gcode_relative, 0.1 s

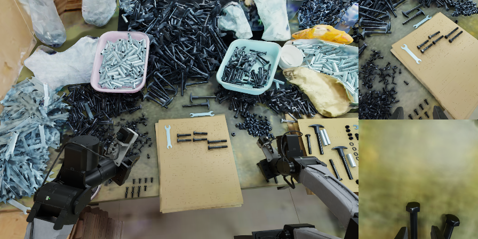R 263 -304 39, 30 5 -95, 27 -96 3, 27. L 268 175 268, 55 -49 -68, -66 -75 0, 34. Camera 46 48 870, 48 -3 -88, -8 -100 -1

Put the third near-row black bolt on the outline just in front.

T1 G91 G1 X-2.9 Y0.0 Z-5.5 A0.1 B1.4 C0.0 S27.6
T2 G91 G1 X0.0 Y0.0 Z0.0 A0.0 B0.0 C0.0 S34.1
